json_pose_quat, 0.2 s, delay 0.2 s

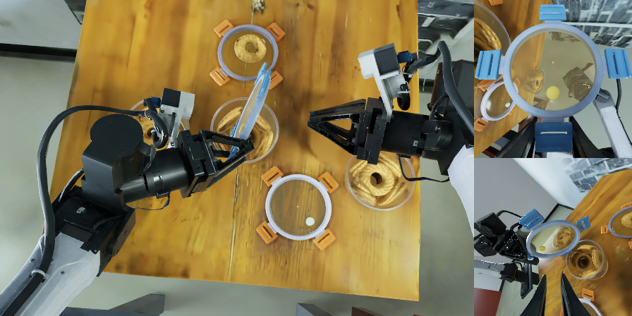R 355 -105 199, 18 96 -22, 63 -28 -72, 16. L 301 4 189, 37 -88 -30, 18 -25 95, 35. Camera 155 2 782, 23 1 -97, 7 -100 1
{"right": {"position": [0.355, -0.105, 0.199], "rotation": [0.559, -0.752, -0.212, -0.275], "gripper": 0.016}, "left": {"position": [0.301, 0.004, 0.189], "rotation": [0.584, 0.784, 0.185, 0.097], "gripper": 0.035}}

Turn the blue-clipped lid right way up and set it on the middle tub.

{"right": {"position": [0.409, -0.154, 0.157], "rotation": [0.355, -0.695, -0.551, -0.294], "gripper": 0.008}, "left": {"position": [0.311, 0.025, 0.166], "rotation": [0.437, 0.870, -0.055, 0.221], "gripper": 0.024}}
